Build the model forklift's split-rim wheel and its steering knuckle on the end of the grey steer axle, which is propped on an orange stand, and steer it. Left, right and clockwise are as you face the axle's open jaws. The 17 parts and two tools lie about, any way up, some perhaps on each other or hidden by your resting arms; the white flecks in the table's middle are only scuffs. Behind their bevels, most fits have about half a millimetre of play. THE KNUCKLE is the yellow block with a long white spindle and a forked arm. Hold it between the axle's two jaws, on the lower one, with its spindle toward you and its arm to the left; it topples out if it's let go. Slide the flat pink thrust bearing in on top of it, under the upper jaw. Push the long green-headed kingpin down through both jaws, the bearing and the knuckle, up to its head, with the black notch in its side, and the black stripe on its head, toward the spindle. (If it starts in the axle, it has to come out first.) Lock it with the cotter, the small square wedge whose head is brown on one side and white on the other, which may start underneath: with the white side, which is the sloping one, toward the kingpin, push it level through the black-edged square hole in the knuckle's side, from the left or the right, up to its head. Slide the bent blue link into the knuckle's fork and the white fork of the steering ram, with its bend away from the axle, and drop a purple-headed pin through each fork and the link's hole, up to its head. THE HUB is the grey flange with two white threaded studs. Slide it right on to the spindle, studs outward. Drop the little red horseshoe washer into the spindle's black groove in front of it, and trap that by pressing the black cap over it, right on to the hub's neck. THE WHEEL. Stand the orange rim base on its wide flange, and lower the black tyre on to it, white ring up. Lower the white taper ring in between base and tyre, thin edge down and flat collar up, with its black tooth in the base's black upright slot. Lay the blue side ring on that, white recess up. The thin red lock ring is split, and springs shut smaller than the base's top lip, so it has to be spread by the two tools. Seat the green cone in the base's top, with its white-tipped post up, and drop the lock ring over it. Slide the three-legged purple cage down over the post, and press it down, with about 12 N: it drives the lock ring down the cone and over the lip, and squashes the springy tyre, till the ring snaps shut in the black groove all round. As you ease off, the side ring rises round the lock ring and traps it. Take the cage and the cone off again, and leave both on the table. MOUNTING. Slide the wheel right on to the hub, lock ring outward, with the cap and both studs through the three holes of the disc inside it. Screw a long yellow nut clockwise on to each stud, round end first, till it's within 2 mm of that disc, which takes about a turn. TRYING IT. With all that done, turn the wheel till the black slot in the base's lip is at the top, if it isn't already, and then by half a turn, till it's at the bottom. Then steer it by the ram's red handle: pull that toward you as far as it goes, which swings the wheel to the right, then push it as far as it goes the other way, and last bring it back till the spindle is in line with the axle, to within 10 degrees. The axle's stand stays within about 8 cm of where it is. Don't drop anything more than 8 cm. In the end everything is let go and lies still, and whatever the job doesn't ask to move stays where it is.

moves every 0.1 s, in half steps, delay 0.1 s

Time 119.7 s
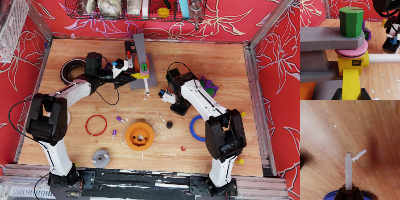C568 R539717320514598489554501584013 L485694354596524515515499401021

R505512526
R504508522
R503504518
R504502515
R504504515
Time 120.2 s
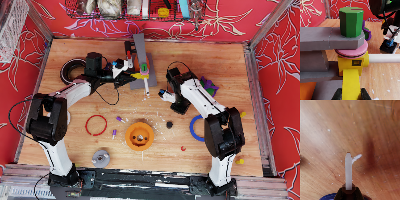C568 R539718322515598490552501585013 L485694354596524515515499401021

R502504513
R503504508
hold
hold
hold
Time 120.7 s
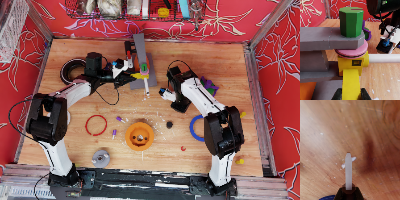C568 R539719323515598490553501585013 L485694354596524515515499401021

hold
R498510501
R500518503503498500490
R500524503
R502528499
R504524495
R504526492
R504526492
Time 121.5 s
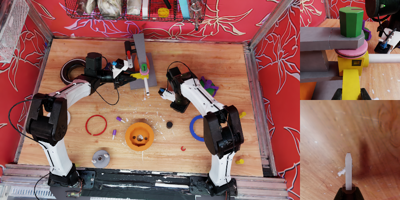C568 R539721325514599493552499585013 L485694354596524515515499401021

R504528489
R504526489
R504520489
R503514490
R504512489
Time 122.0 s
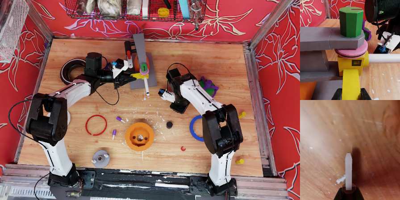C568 R539724325514599493552499585013 L485694354596524515515499401021

R504510489
R504510489
R504508489
R504506492
R502504496
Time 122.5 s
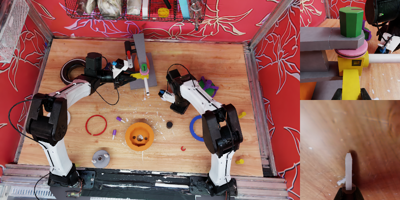C568 R539725324514599492552499585013 L485694354596524515515499401021

hold
hold
R500498500501500502524
R500500500501500502525
R500500500500500500520
hold
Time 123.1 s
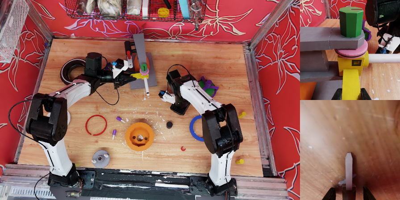C568 R539725324514599491552500585036 L485694354596524515515499401021

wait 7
R495472504
R491446504
R492422503510500513500
R499410498517500525500
R505416486522500536500
R504418489527500545500
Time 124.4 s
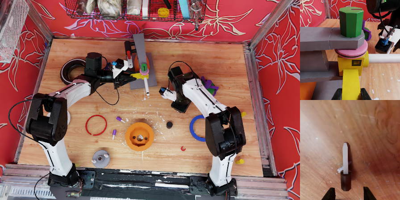C568 R540718325510599495553499585036 L485694354596524515515499401021

R496438495532496551500
R490456500533494553500
R487468502536492553500
R483468508538492554500
R480470513542492556500
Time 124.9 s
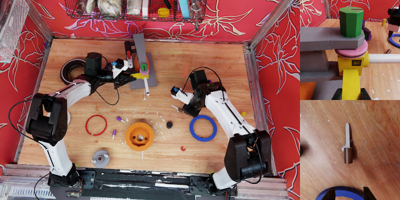C568 R545711320485598509555501583036 L485694354596524515515499401021

R479472516544492557500
R481480517545492556500
R482484519545492556500
R480488520547490552500
R480486523545490546500
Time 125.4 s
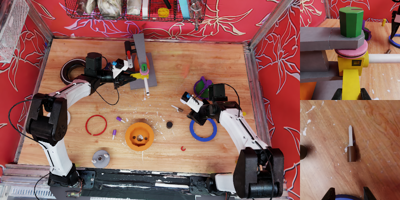C568 R547715317459588525557504582036 L485694354596524515515499401021

R478478524542490539500
R478472527537490532500
R479470526533490527500
R483476521528490524500
R485484514523492520500
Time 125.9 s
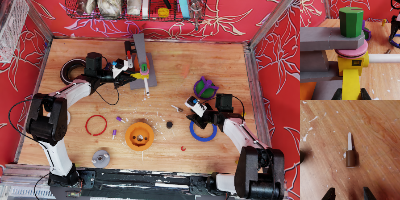C568 R547718318444575536556502583036 L485694354596524515515499401021

R486492511520492520500
R486494508518494517500
R486488508515494514500
R487482510513494510500
R488478511510494510500
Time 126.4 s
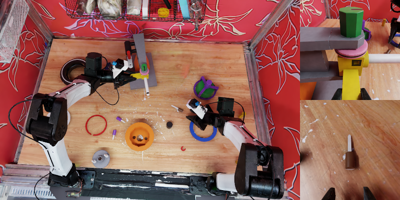C568 R547720319440569540555500583036 L485694354596524515515499401021

R489482508509494508500
R488482507509494508500
R490484507508496507500
R494488505505498506500
R497492502
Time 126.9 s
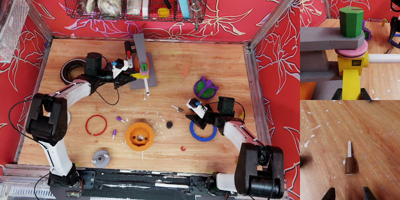C568 R546718320437565541554499584036 L485694354596524515515499401021

R498496501
hold
hold
hold
R489510506502500496500
R480518513504498495500
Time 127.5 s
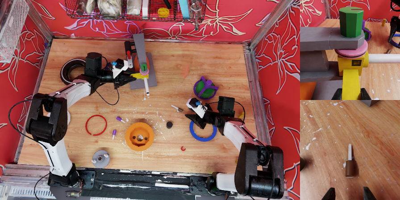C568 R545717320435564542553498585036 L485694354596524515515499401021

R476524515505498494500
R477530513501500492500
R484528512501502492500
R490524513501504492500
R493522510501504494500
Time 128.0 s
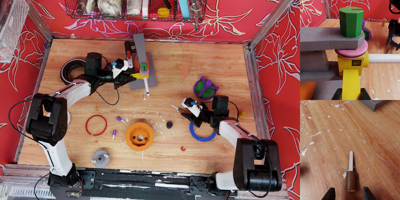C568 R541719323435563542550494586036 L485694354596524515515499401021

R493524508498506494500
R492524509498504494500
R490524507498504494500
R494520505496504495500
R498516504499504496500
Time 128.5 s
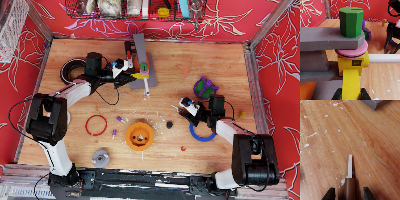C568 R538722324436564543550493586036 L485694354596524515515499401021

R501512502499504496500
R503512500498504497500
R502514499496504495500
R502514496496504495500
R502514496496504495500
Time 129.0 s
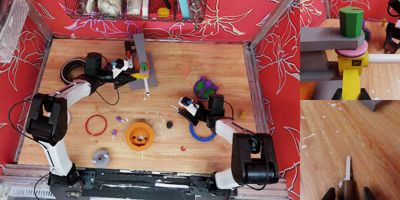C568 R538722325436563544551492586036 L485694354596524515515499401021

R502510496
R501504502
hold
hold
R498498501501498502464
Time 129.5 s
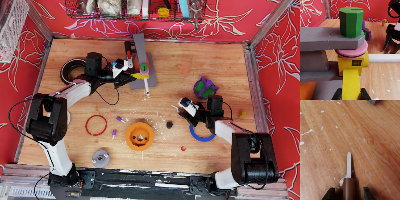C568 R539724324438565544552493585036 L485694354596524515515499401021

R498498501501498502464
R498498501501498502484
R500498500501498502488
R500498500500498500488
R500498500500498500488
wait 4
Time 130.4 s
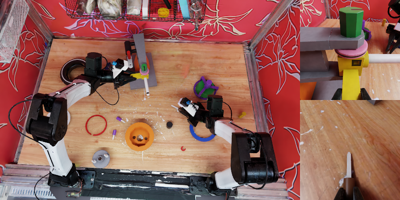C568 R539724325438565544552493585013 L485694354596524515515499401021

R497472502503498500490
R495444506507498500490
R489426516519492498490
R485412524532488499490
R477422530542484496490
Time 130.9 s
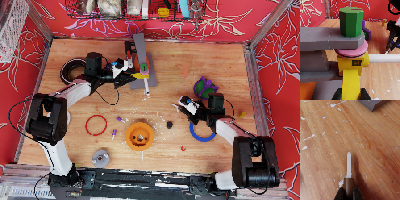C568 R538718326438564544550490586013 L485694354596524515515499401021

R475438529545480496490
R472444536552478496490
R473442543558478496490
R471444547562476496490
R469450546561476494490
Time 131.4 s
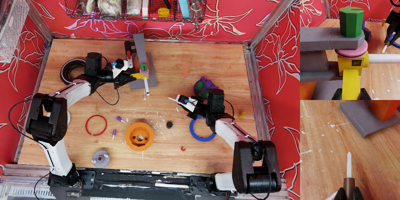C568 R534709331433554551540468586013 L485694354596524515515499401021

R471456545561478494490
R471452547562478496490
R472448549564478494490
R472446549565476496490
R471442547565476496490
